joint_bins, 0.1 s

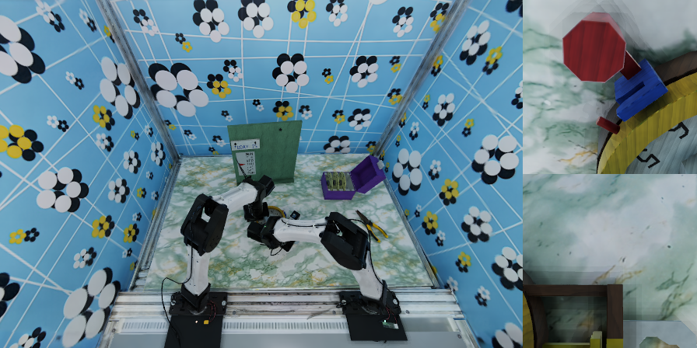R joints 63 122 83 -60 36 106, 249 -33 25, 46 -38 -80, -64 -76 0, 15. L joints -33 114 83 -57 0 -42, 314 99 38, 1 -1 -100, 16 -99 1, 9. Camera -129 66 893, 64 1 -77, 0 -100 -2

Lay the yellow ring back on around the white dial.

128 128 128 128 128 128 0 129 130 130 127 128 136 0
